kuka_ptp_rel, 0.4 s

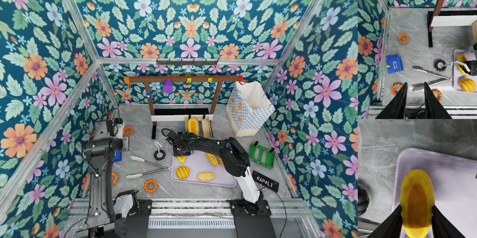R joints 54 125 97 -50 11 48, 295 50 33, 25 3 -97, 10 -100 -1, 49. L joints 14 57 70 -68 10 10, 239 339 257, 56 0 -83, 0 -100 0, 31. Camera -127 72 901, 63 -1 -78, 0 -100 1

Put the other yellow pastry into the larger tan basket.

R: PTP_REL {A1 1.11, A2 -2.25, A3 6.39, A4 -8.60, A5 -0.14, A6 -0.57}
R: GRIP(45.9)
L: GRIP(30.6)
